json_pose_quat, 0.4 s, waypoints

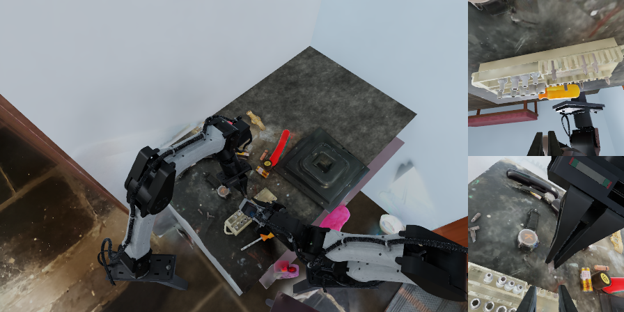R 182 -36 117, 69 60 -40, 72 -52 46, 20. L 222 -6 107, -48 -37 -80, 53 -84 7, 5. Camera -107 -3 936, 49 3 -87, 3 -100 -2
{"right": {"position": [0.182, -0.036, 0.117], "rotation": [0.053, -0.682, -0.486, -0.543], "gripper": 0.020}, "left": {"position": [0.222, -0.006, 0.107], "rotation": [0.122, 0.913, 0.253, -0.295], "gripper": 0.005}}

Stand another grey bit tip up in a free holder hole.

{"right": {"position": [0.183, -0.029, 0.126], "rotation": [0.060, -0.673, -0.475, -0.563]}, "left": {"position": [0.223, -0.006, 0.108], "rotation": [0.118, 0.913, 0.254, -0.296], "gripper": 0.000}}
